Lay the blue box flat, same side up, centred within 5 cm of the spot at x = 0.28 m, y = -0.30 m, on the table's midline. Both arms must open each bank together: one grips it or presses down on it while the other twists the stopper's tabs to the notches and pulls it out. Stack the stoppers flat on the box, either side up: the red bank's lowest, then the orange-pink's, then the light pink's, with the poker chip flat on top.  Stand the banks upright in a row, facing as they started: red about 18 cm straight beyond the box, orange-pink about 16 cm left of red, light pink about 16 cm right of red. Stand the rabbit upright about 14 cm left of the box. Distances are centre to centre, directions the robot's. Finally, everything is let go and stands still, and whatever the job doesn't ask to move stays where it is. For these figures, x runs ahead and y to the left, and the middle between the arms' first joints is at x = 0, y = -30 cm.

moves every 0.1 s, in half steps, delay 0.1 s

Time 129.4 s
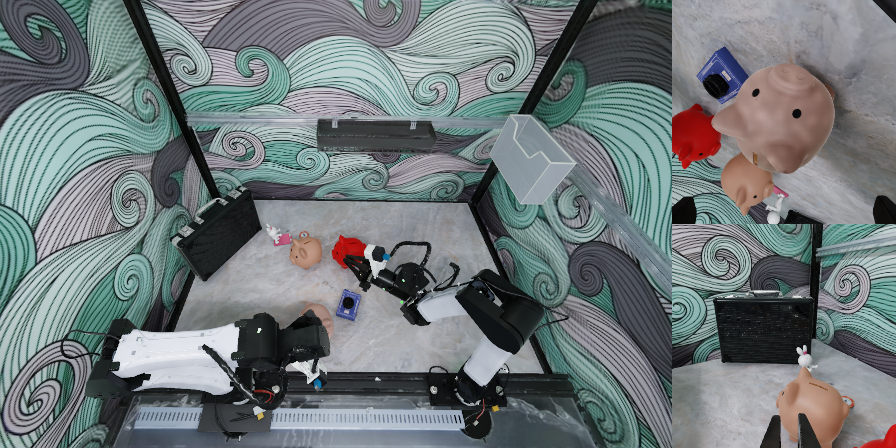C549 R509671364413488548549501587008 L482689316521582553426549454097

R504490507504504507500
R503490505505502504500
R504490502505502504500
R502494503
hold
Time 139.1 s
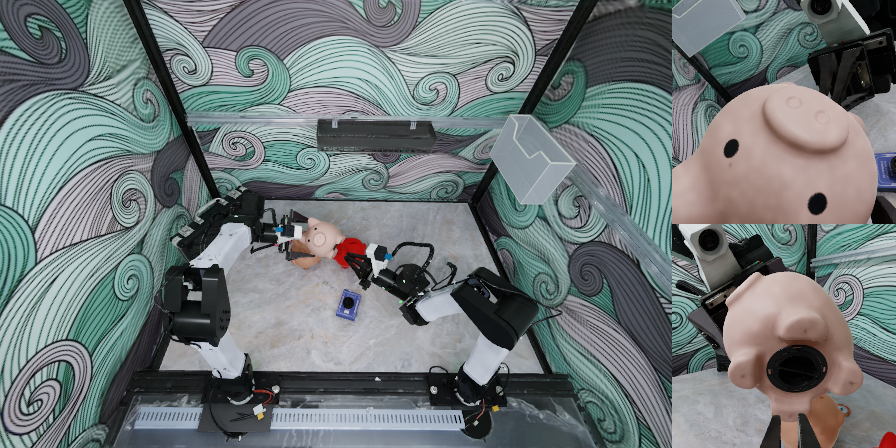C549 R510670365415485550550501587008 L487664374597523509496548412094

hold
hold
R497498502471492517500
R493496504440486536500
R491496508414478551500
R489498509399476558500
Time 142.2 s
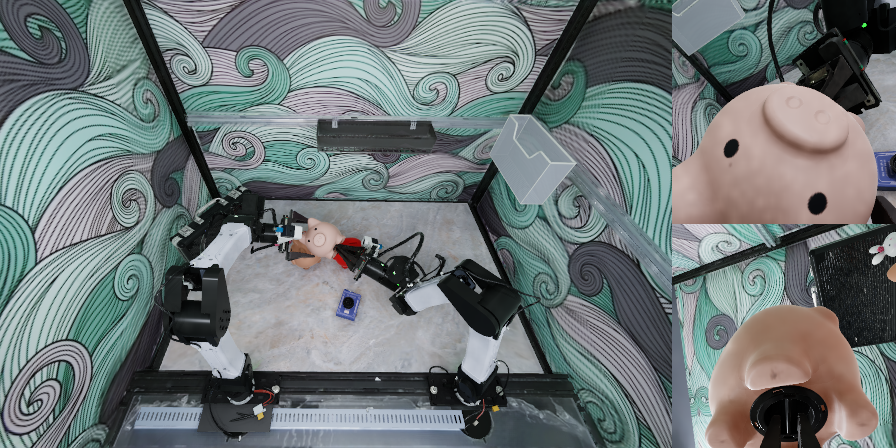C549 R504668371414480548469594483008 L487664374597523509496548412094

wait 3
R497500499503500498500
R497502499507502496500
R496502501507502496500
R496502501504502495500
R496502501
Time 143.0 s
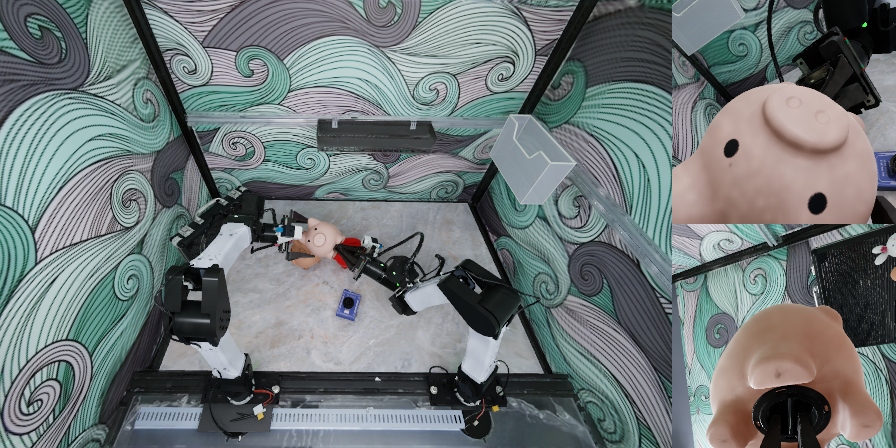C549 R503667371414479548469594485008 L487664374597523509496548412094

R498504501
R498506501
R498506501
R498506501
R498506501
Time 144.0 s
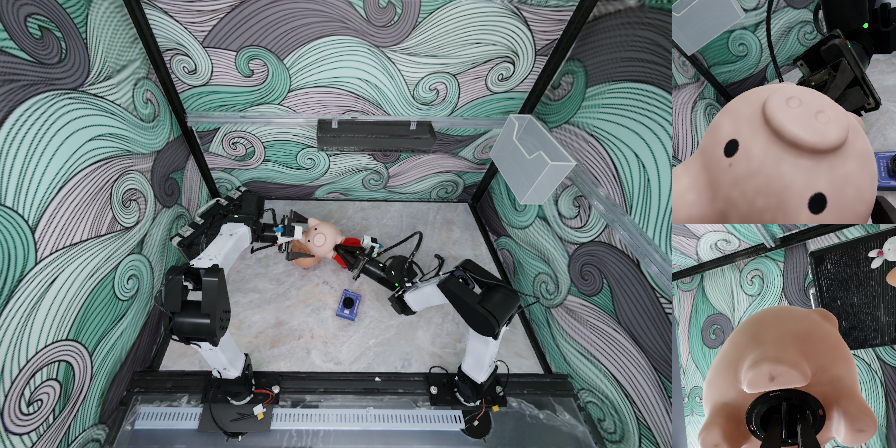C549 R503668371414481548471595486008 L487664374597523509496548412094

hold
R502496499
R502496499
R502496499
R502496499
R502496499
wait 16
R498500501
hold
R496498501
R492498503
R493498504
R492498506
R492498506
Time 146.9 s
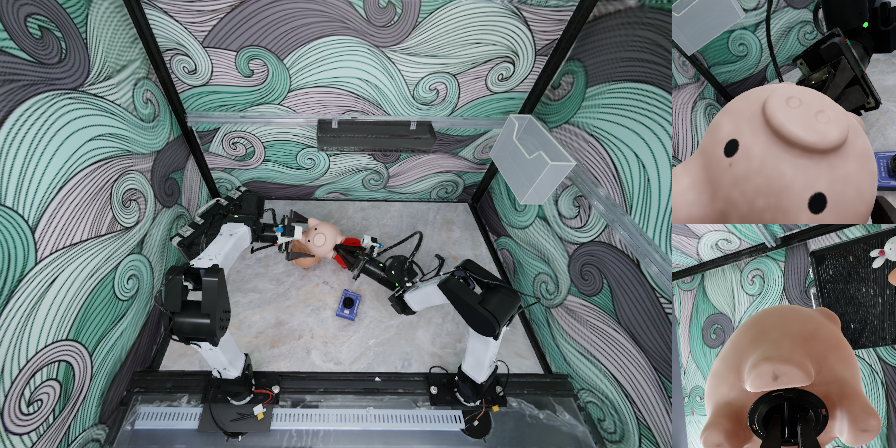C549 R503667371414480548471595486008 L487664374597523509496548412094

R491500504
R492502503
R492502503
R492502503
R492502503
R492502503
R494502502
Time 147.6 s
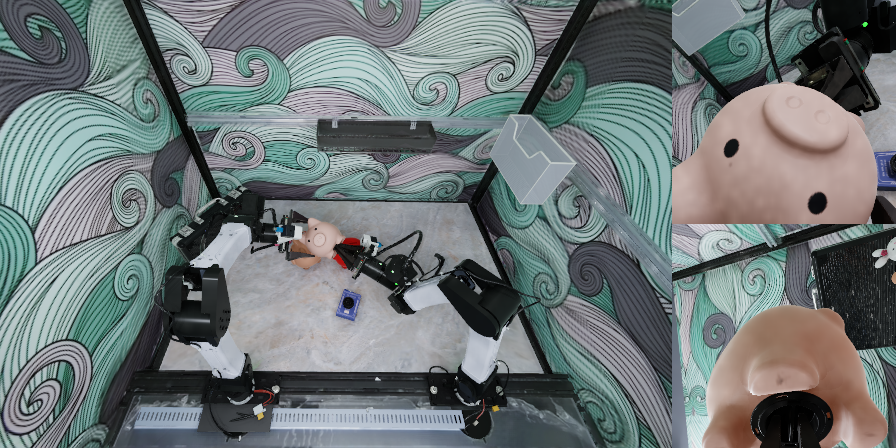C549 R502667371415481548471595486008 L487664375597523509496548412094

R496502501
hold
hold
hold
R497502499502500499492
R500502500502500499492
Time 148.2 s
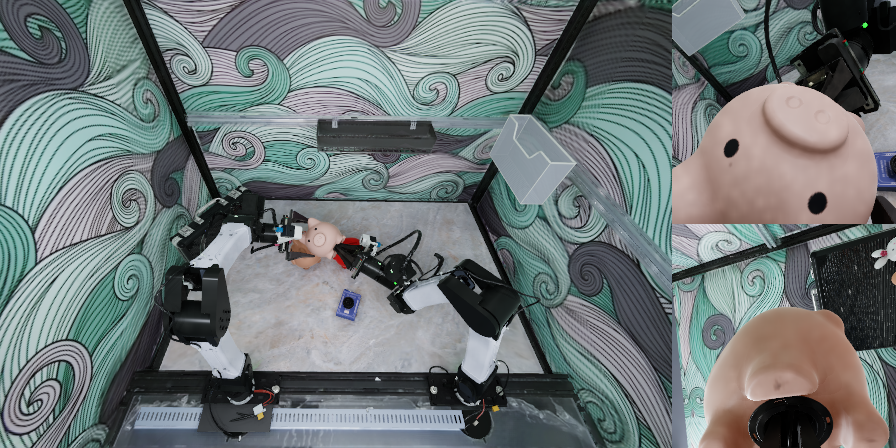C549 R502667371415481548471595486001 L487664374597523509496548412094

hold
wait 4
R501502502542510477500
R501502502583520454500
R503500501615530435500
R502500499633534426500
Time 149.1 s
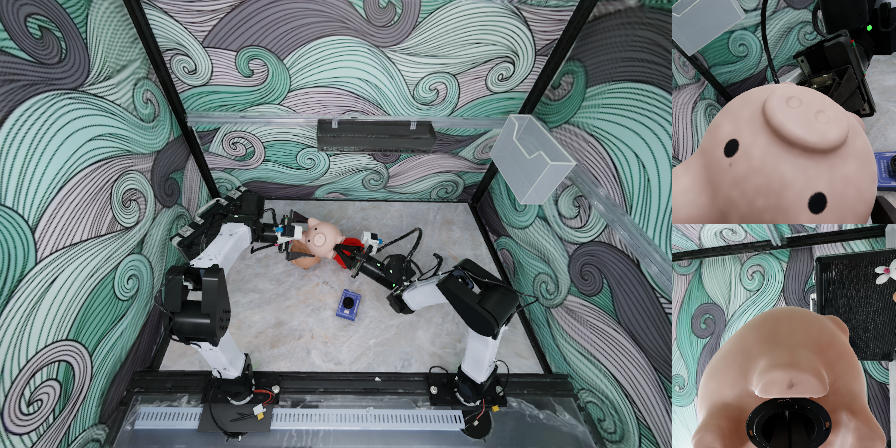C549 R502667372415480548486598514001 L487664375597523509496548412094

R503498501625532428500
R503498501614530436500
R503500501577520456500
R502500499547512473500
R502500499523506487500
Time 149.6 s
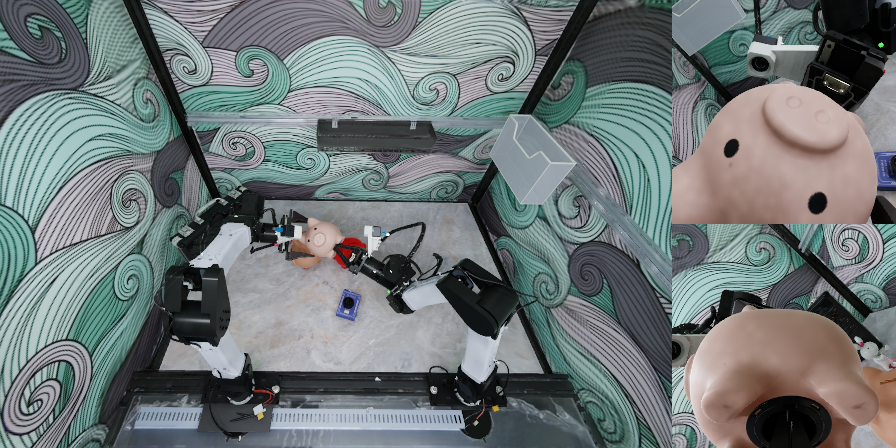C549 R502667372415480548522570568001 L486664375597523509497548412094

R503500501512504492500
R502500499505502497500
hold
hold
hold
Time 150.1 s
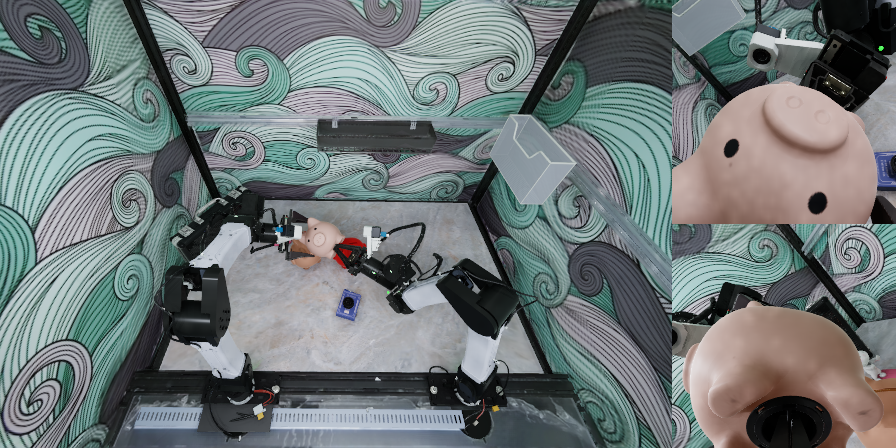C549 R502667372415481548525566571001 L486664375597523509497548412094

R503500498
R505500497
R508502494
R511502495
R516502492
R519504489
R520502487
R500500500500500500500
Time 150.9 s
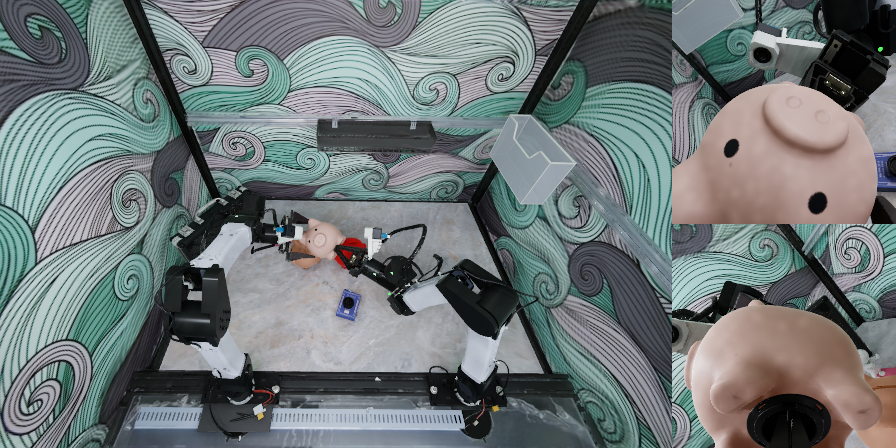C549 R503668370415480548525566571001 L487664374597524508496546412094

R500500500 L498498504
L499496503
R501498504 L498496501
R499498503505502497500
R498498504511502495500
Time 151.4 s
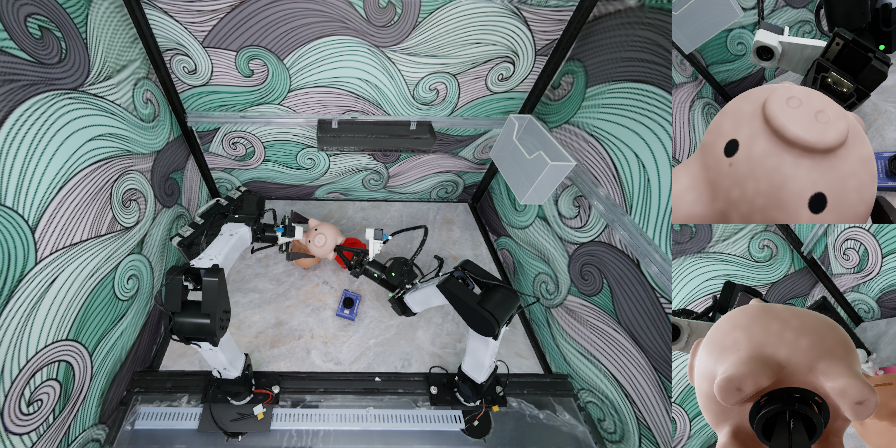C549 R503668370415480549525566571001 L487664374597524509496547412094

R498498504514504493500
R496498505514502493500
R496498505510502493500
R497498502505500497500
R497500502
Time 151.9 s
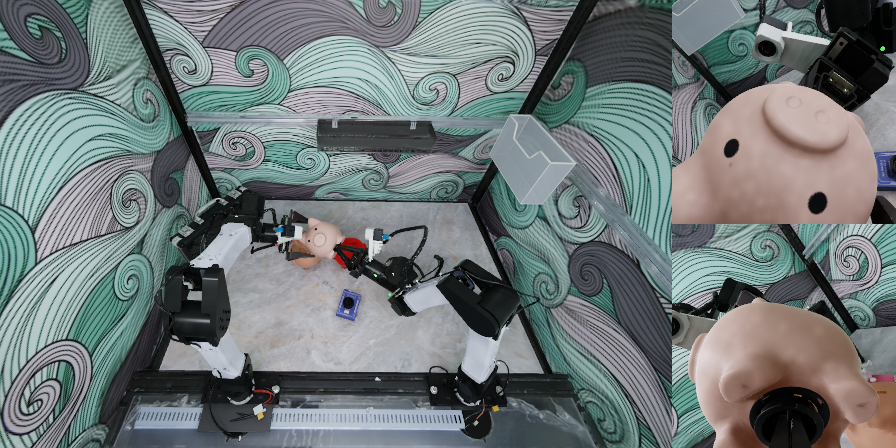C549 R503668371415480549529560575001 L487664374597523509496548412094

R497502502
R497502502
R497502502
hold
hold
hold
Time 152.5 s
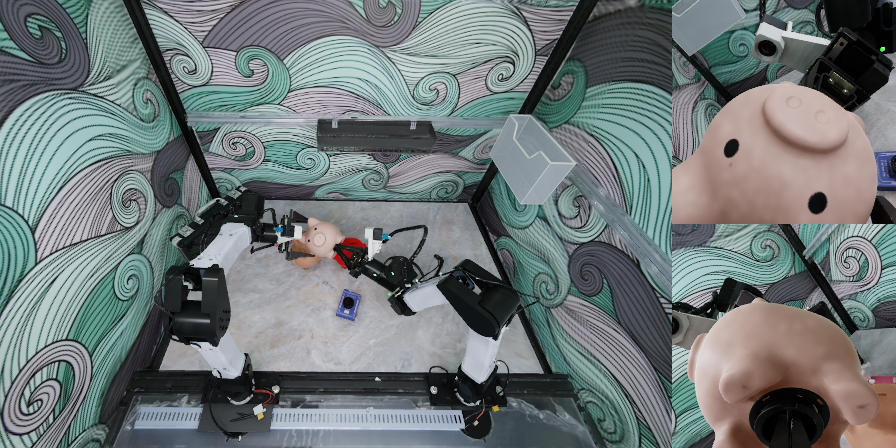C549 R503667371415480549529559575001 L487664375597523509497548412094

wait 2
R502502499
R505504497
R506504494
R509504492
R514506488
R520508487
R523508484
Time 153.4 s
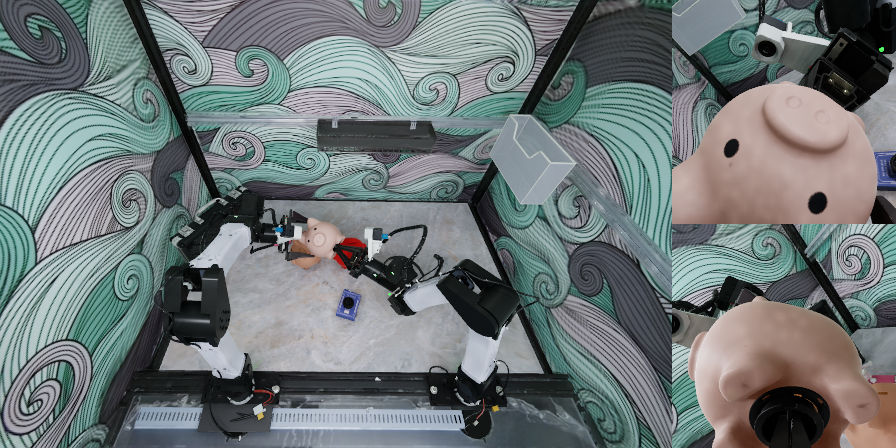C549 R503668370414480547528559576001 L486664374597523509497548412094

R521506488
R517500493
R518494498
R519494499499506503500
R517494501499506503500
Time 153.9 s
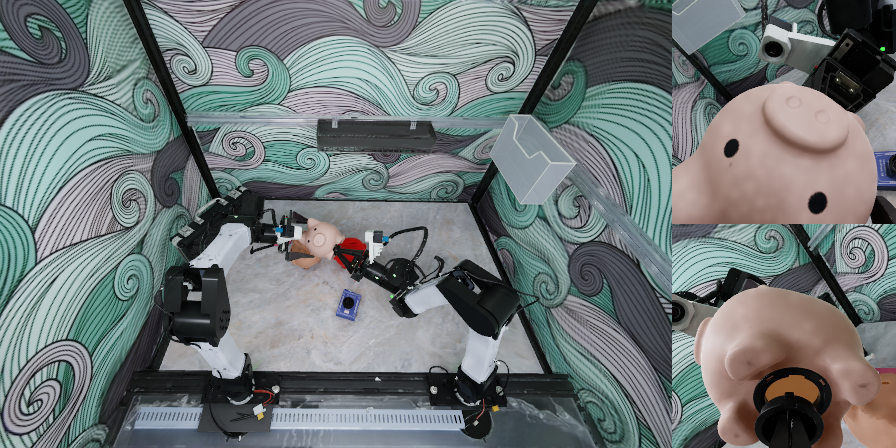C549 R503669369413481546527559576001 L486664374597523509497548412094

R518494502499506503500
R516492502499506503500
R511490502
R506492501
R505496504
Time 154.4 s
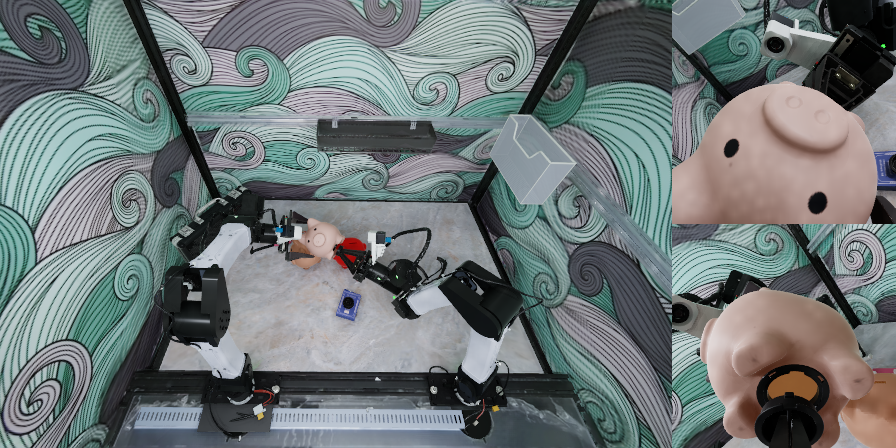C549 R505668368414480547528559576001 L486664374597523509497548412094

R502502503
hold
hold
hold
hold
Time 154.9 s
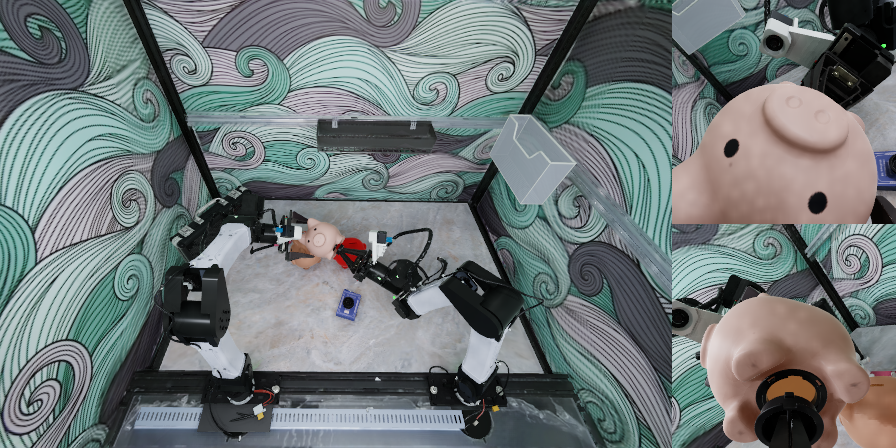C549 R506668369415480548529559575001 L486664374597523509497548412094

hold
R508504494 L489496509
R518506488 L481494518501500502490
R524514482494498487500 L496498555509498518490
R525516476492498477500 L511512589514496532490
R514524474483496461500 L528528614517496547490
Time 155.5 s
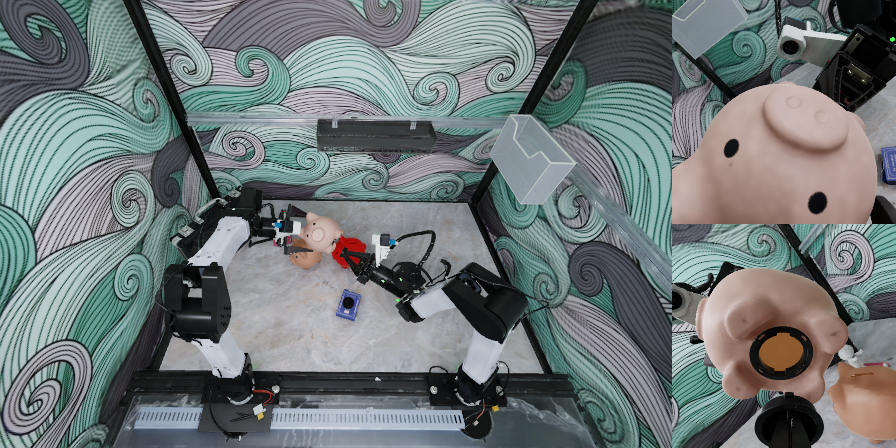C549 R510669367415484550532561573001 L485659381595528512495555416093

R504544473476494446500 L537538620518494555490
R496570476467492436500 L532544609515494555490
R492592477461492427500 L520548595511490553490
R491596475457490425500 L507548568503490541490
R494594470459490424500 L499548546499492532490
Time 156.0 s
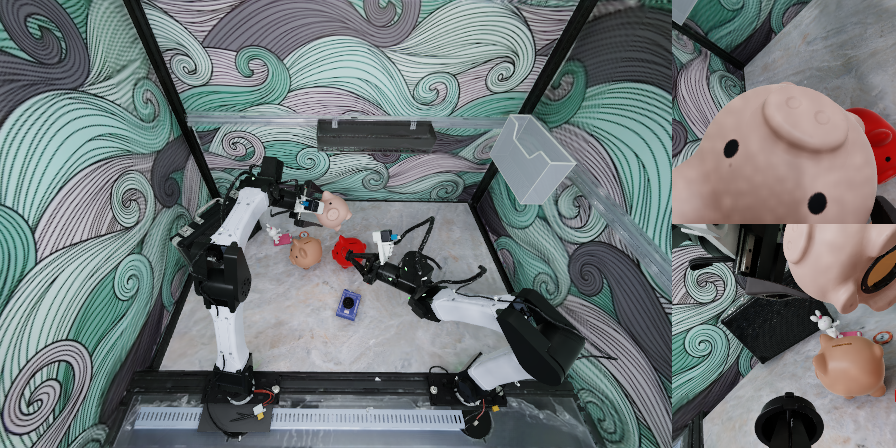C549 R512671363415515550548558566001 L494659402584550520479564426093

R497592463459490424500 L495544525494494521490
R503588462459492424500 L494540513493496514490
R509582460459492424500 L495534511494498509490
R514580459460494426500 L497530509494498506490
R517586457459494424500 L498528511495498503490
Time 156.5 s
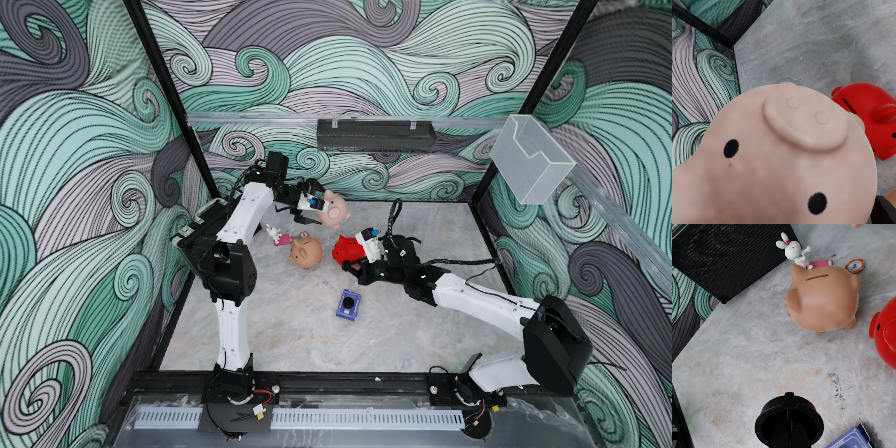C549 R510678360427555540567548557001 L493662404579557522476562426093

R522590454458494422500 L498528511495498503490
R524584453458494422500 L499524510
R527576453460492426500 L500516507
R528570452460492426500 L501504504
R532568450460492426500 L501496502
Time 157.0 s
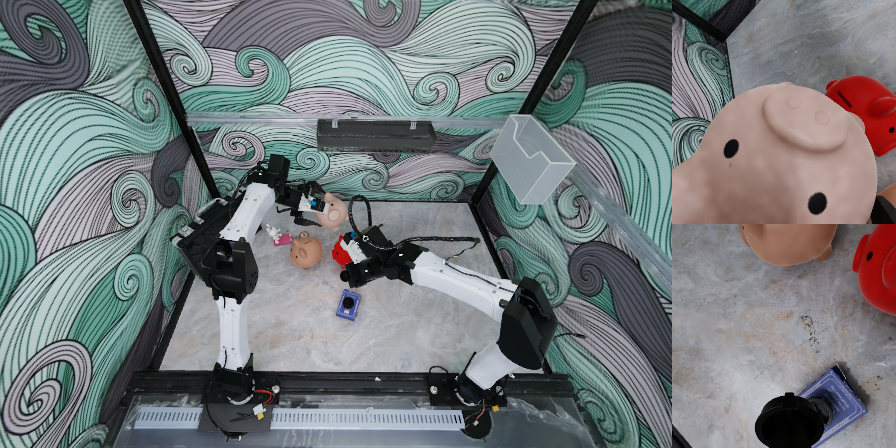C549 R510688356454586524582530549001 L493666405578559521475560424093

R533564449460492426500 L500494500
R535560445460492426500
R538556448463494431500
R539552450465496437500
R540546456473496453500
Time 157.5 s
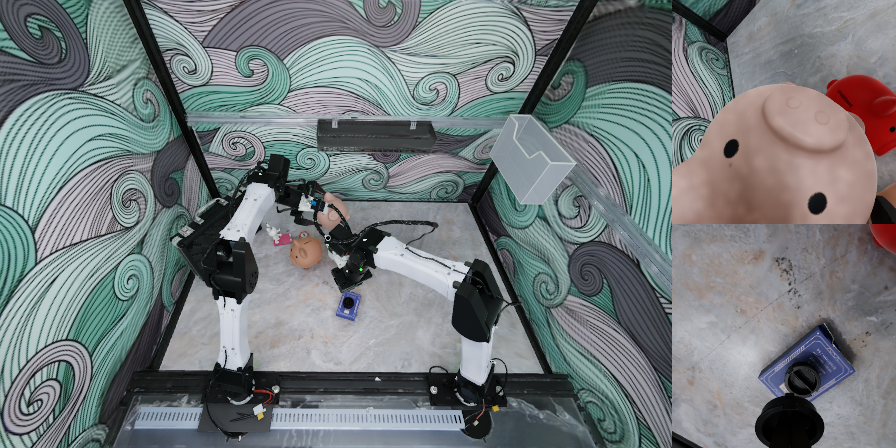C549 R510696352487599507587508549001 L493666405578559521475560424093

R536542464481498467500
R530528470487498477500
R522522476489498483500
R518522476490498485500
R518522476488498486500
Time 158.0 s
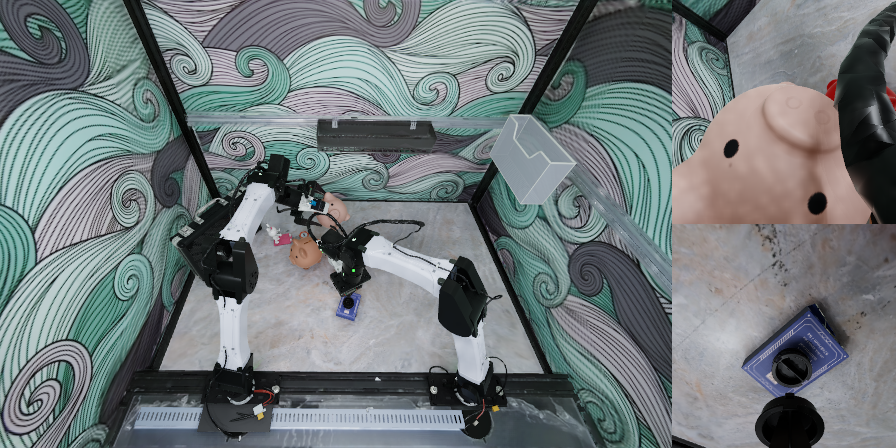C549 R512699350495600503587503549001 L493666405578559521475560424093

R518522476488498486500
R516520477488498486500
R514520478489498488500
R511516483493500490500
R506506491
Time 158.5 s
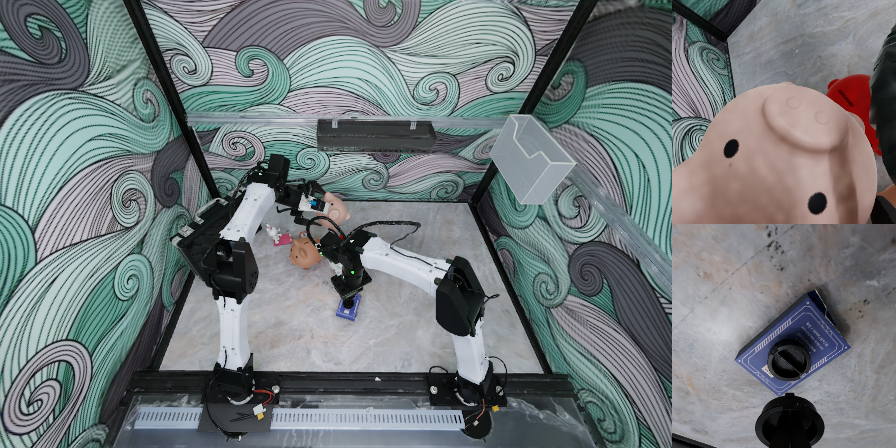C549 R514701348501600499587500550001 L493665405578559521475560424093

R503500498
hold
hold
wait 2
R499518506
R498532508
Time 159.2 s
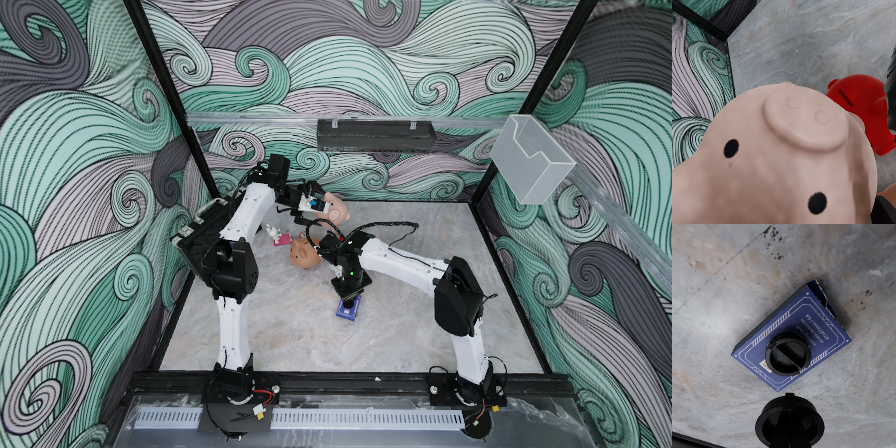C549 R515702347502600499587499549001 L493666405578559521475560424093

R498538511
R493538514
R490530514
R491526516503498505500
R493522514503498505500
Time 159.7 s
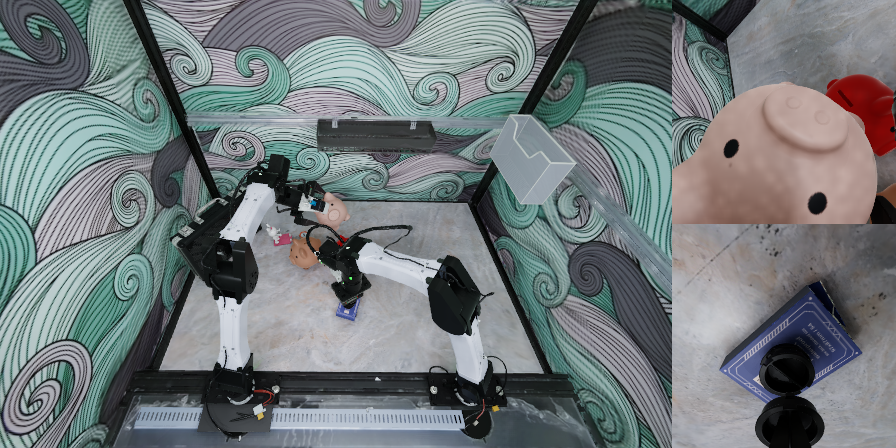C549 R515708347503600498587498549001 L493666405578559521475560424093

R493520514
R494518513
R494520513
R496518512
R498514511
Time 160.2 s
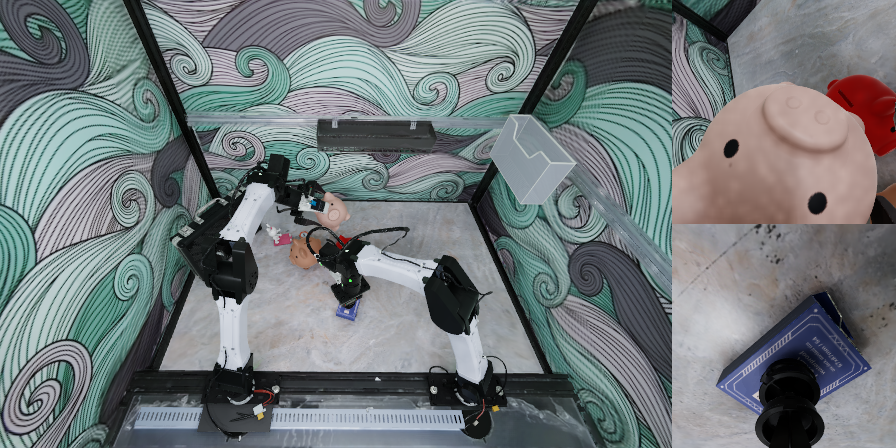C549 R515712347503600498587498549001 L493665405578559521475560424093

R498508511
R498504511
R498504511
R498504511
R498502508
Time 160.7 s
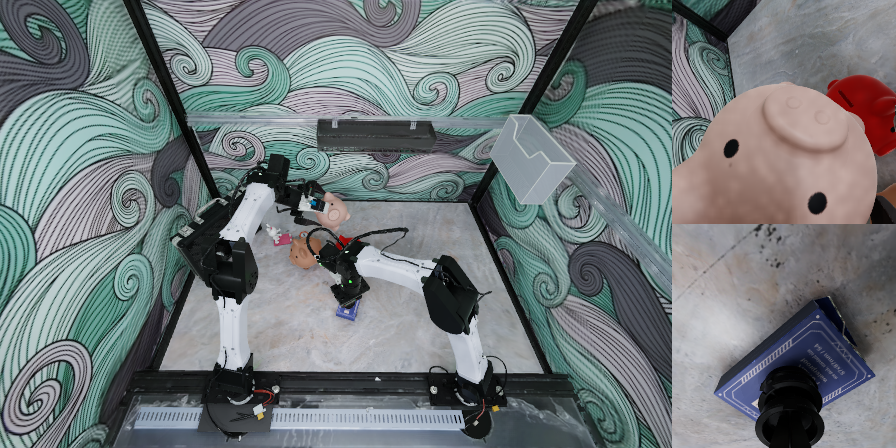C549 R514712348502600499587499549001 L493665405578559521475560424093

R499502506
hold
hold
hold
hold
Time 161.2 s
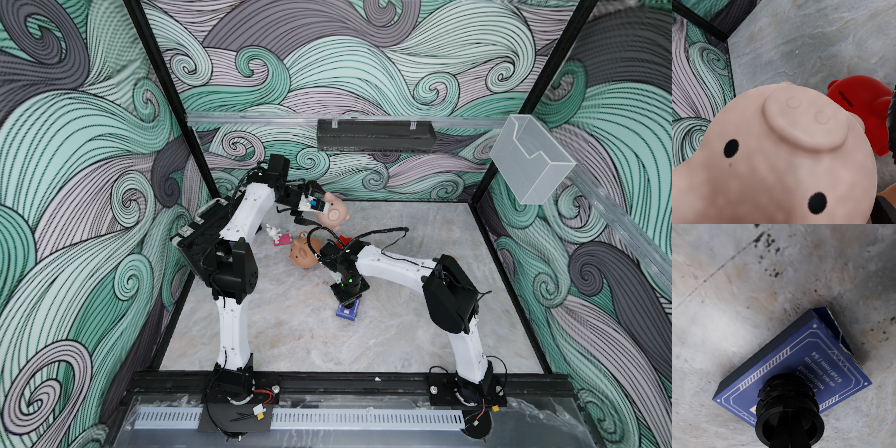C549 R514713349501600499587499550001 L493665405578558521475560424093

R502500499498500501514
R500500500498500501508
R499500498498500501505
hold
hold
hold
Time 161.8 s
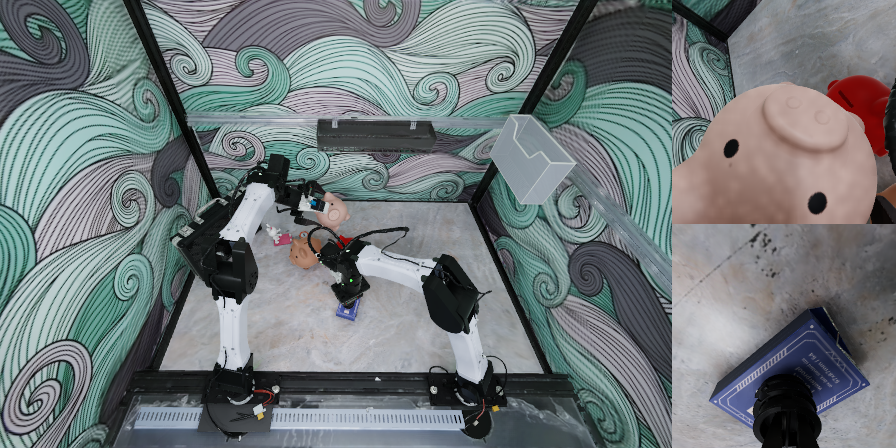C549 R514713349501600499587499550007 L493665405578558521475560424093

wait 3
R499488498
R500478500
R500452500
R498426501
R533410502510510501500
R571406498516520499500
R620414497525532498500 L508504487503502505490
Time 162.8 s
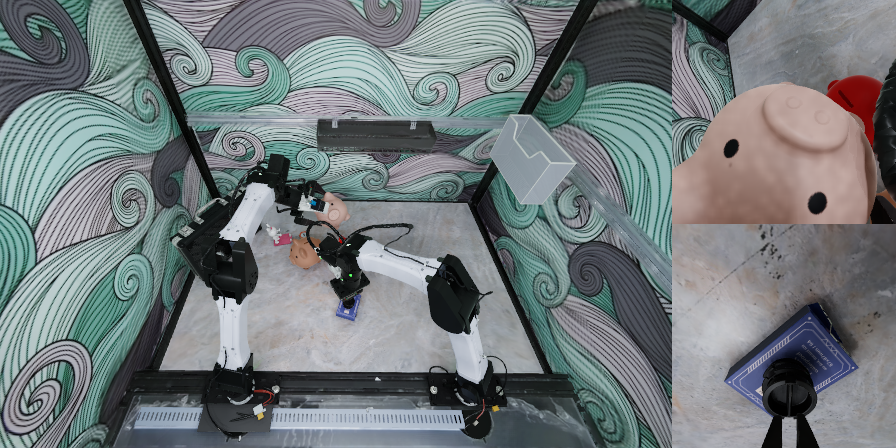C549 R516705348501600500587499549007 L493665405578558521475560424093

R648418505536542500500 L517506474507502510490
R658432513543548500500 L542510448517504525490
R653442520548550499500 L563508432528504539490
R646446528550550500500 L583500440538504549490
R647448529550550500500 L590496462542502556490
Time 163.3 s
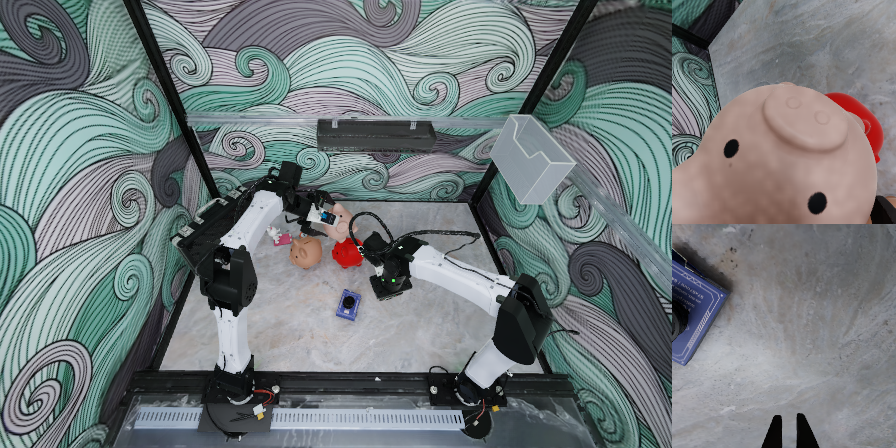C549 R547694347505598517597491523007 L504667391572567519462561431093

R650448527550550500500 L593504495544498559490
R652446526552550499500 L591514514544494562490
R644448524548546497500 L597534529542490563490
R635450523545542496500 L598566535538488564490
R613458521540534495500 L587612543531486561490
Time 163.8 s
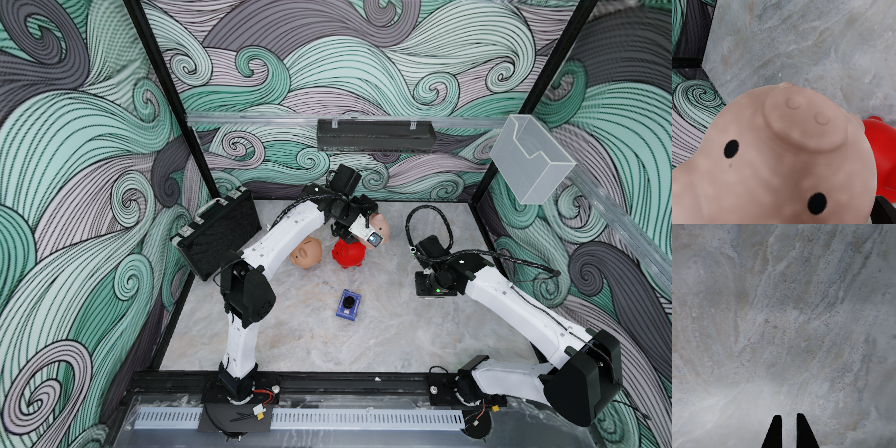C549 R576687348513592538599491489007 L531663385554577535439564453093

R596462518534528494500 L572636550526486557490
R566468516527518494500 L558646555523486549490
R547472517523512494500 L551638562525488541490
R526478514518506495500 L539620555524490532490
R516482513514504496500 L535600549524492525490
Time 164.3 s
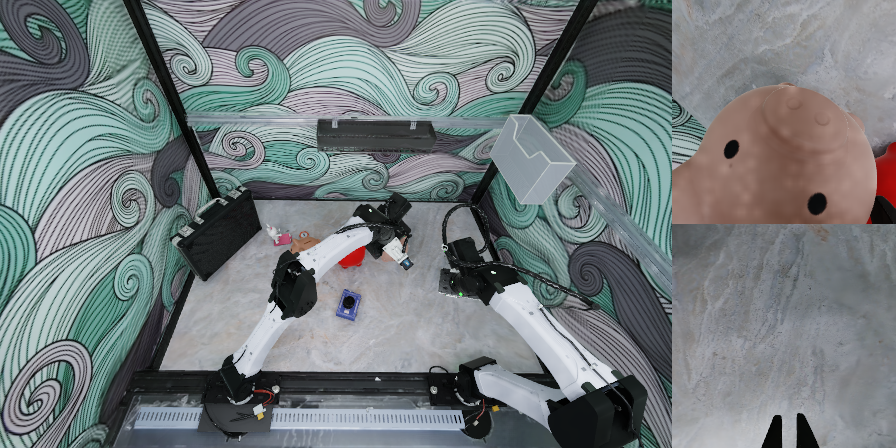C549 R589684349519587546596492475007 L549691389531585543423549458093

R511482512514502496500 L521574542520494516490
R509482511512502497500 L510556537518494509490
R509482511512504497500 L502542532516494506490
R509482511512504497500 L499542527514496507490
R508484509511504498500 L499530524513496506490
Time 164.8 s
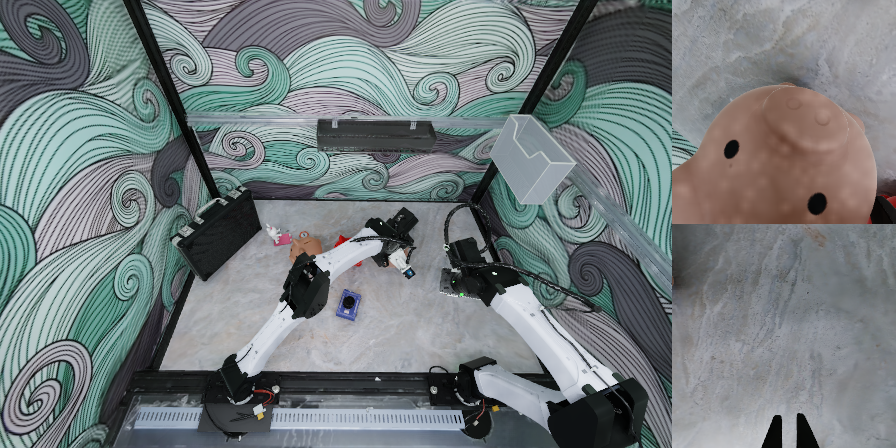C549 R590683350520585548596491475007 L551702391527585546422547459093

R506490506508502497500 L499522524512496504490
R504496502 L498512523512496504490
L496508522511496505490
L496506519511496505490
L493506519512496507490
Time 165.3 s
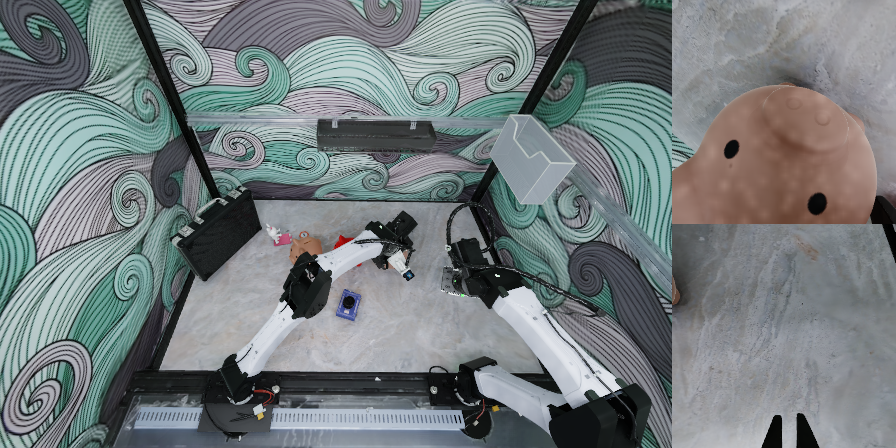C549 R590682351522584550596491473007 L551703391528584546422548459093

L495506518512496507490
L492506517510496508490
L494506516509496506490
L496506512505498504490
L498508508
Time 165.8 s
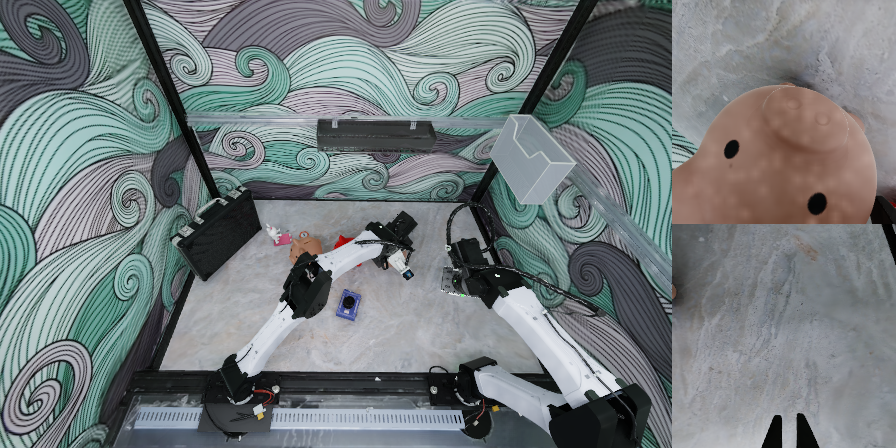C549 R590682351522584550596491473007 L551702393526583550422549460093

L499510503
L503510501
L502510499
L502510499
L502506499
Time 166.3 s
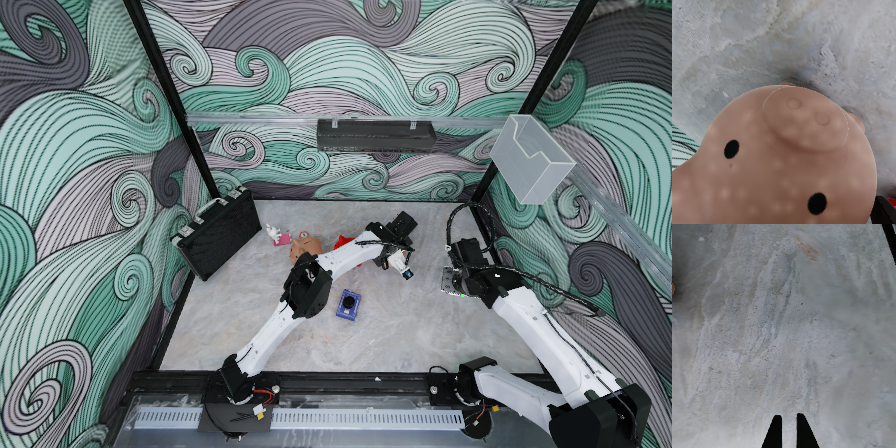C549 R590682351522584550596491474007 L551704393525583550422548460093

hold
L502496499
L500494500
hold
hold
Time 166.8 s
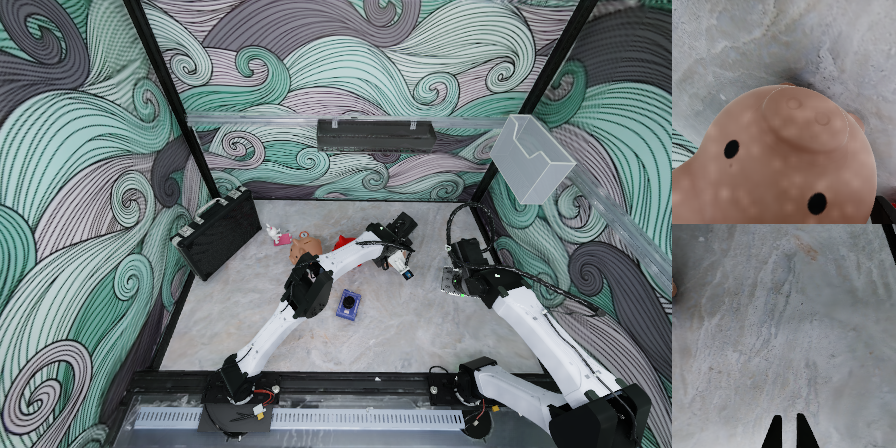C549 R590682351522584550596491474007 L551704394525582551422548460093

hold
hold
hold
L499500498500500500514
L499498498500500500505
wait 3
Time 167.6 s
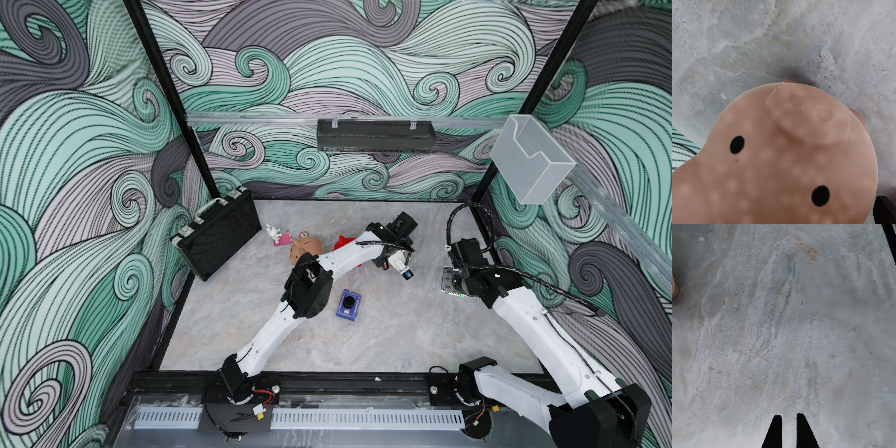C549 R590682351522584550596491474007 L551704394525583551422548460097

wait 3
L496490493
L491480487
L484456472
L479428461
L468398452501498497500
L459382446499494496500
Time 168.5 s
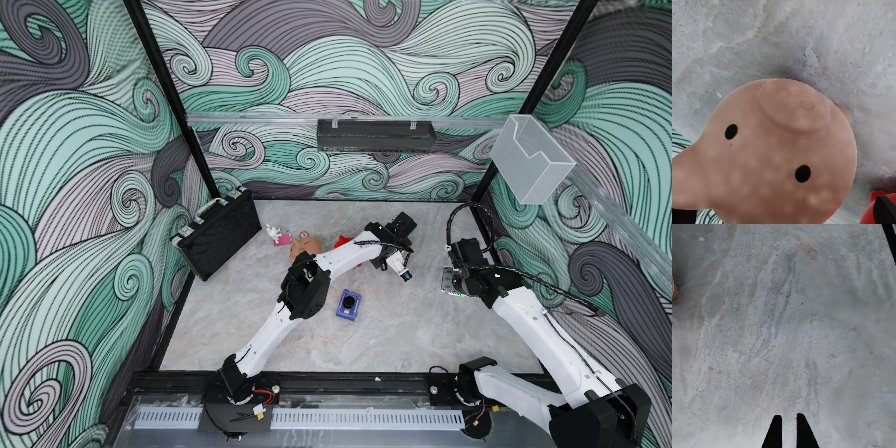C549 R590682351522584550596491474007 L548698389525583550421547461097

L418392471493482493494
L380410496486470490494
L349438519479460490490
L331454538475452488493
L329472540473450484489
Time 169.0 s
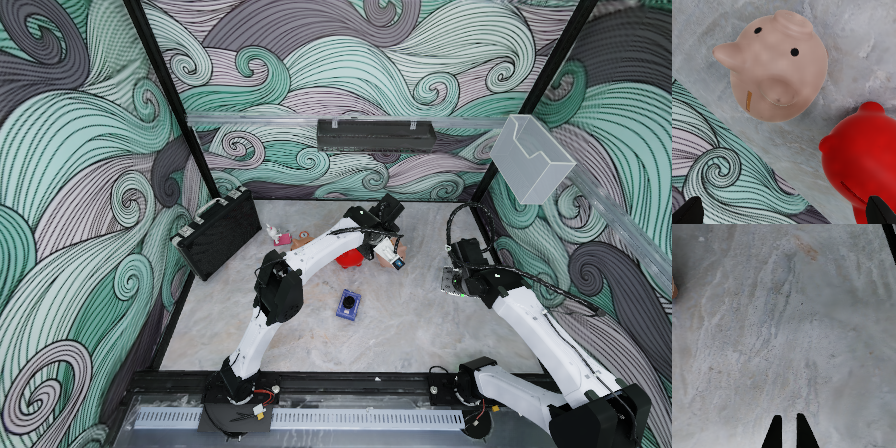C549 R590682351522584550596491474007 L528678390523583551433551446085

L336484528472454483493
L343492521471456481490
L346494521471456478494
L349498522473456477492
L349502522473456477495
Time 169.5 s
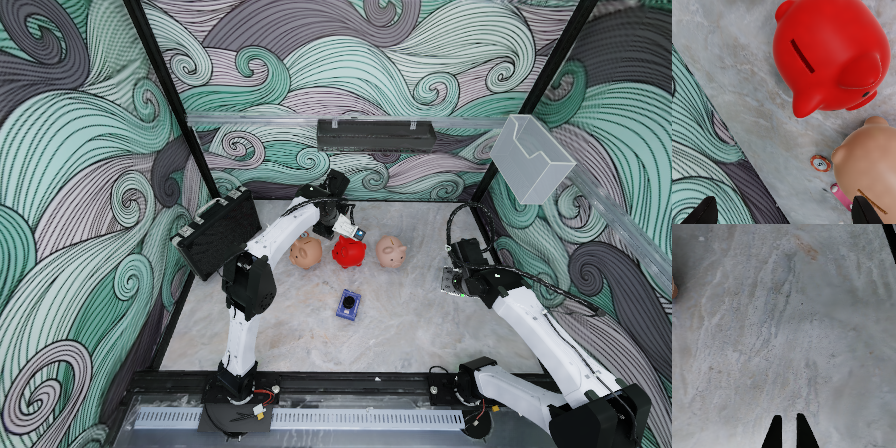C549 R590682351522584550596491474007 L494676400516588545460547422071

L352506520473456477493
L355508520472458476495
L357518521473458475495
L364532526473458475500
L376568523470462477500
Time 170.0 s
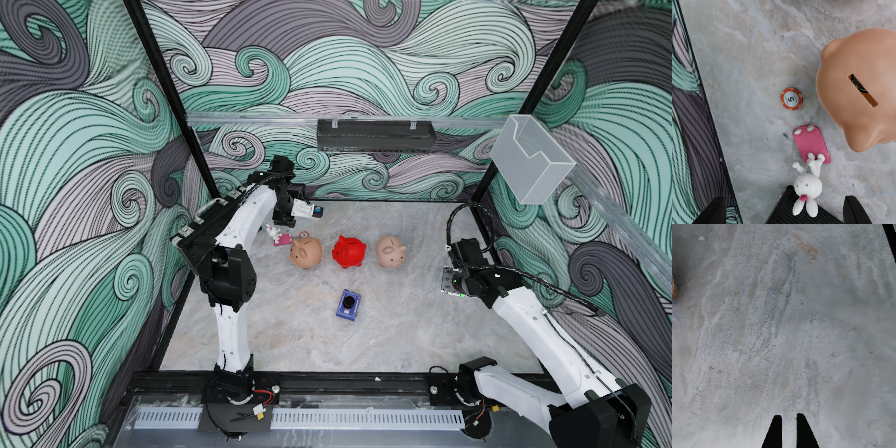C549 R590682351522584550596491474007 L461675407514591540493541409062

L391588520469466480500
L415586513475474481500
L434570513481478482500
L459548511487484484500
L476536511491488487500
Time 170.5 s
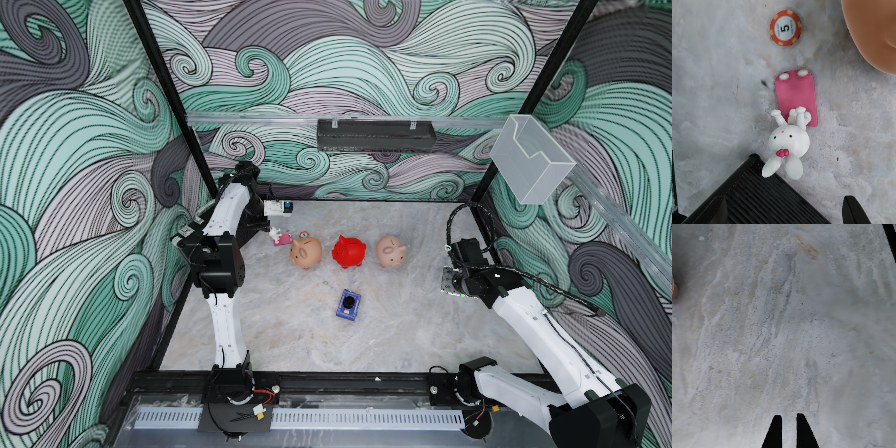C549 R590682351522584550596491474007 L440689411514594530514529405062

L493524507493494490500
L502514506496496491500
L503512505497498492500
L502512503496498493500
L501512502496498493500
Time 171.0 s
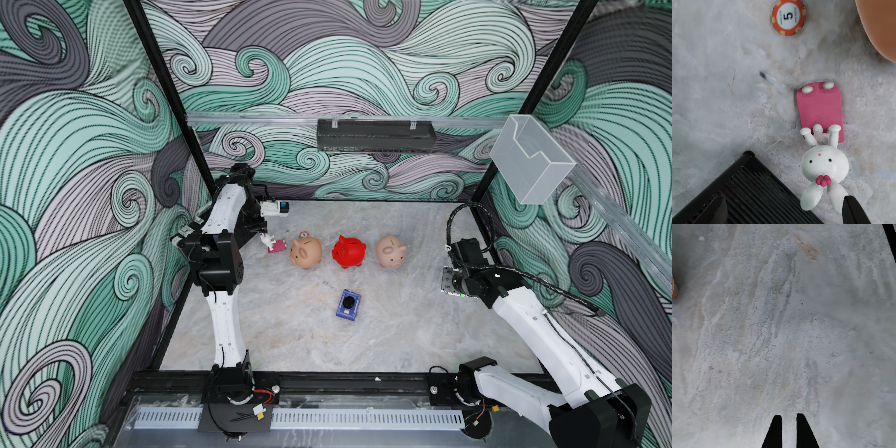C549 R590682351522584550596491474007 L439690412515594530516527405062

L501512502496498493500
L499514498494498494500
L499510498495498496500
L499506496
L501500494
